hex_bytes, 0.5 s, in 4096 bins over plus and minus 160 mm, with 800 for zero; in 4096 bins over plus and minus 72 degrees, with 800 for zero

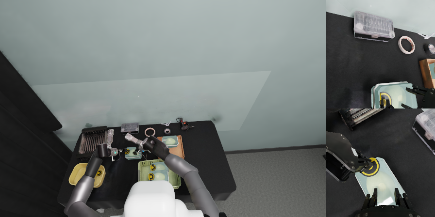R -264 1192 627, -52 81 29, 49 0 87, 35. L -344 1193 621, 30 80 51, 93 -37 4, 2. Camera 1283, -3 75 67, 100 3 0

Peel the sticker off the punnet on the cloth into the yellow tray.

80A8017FC8017FF7FC7E789D8D673D7F97FE7FCFFF
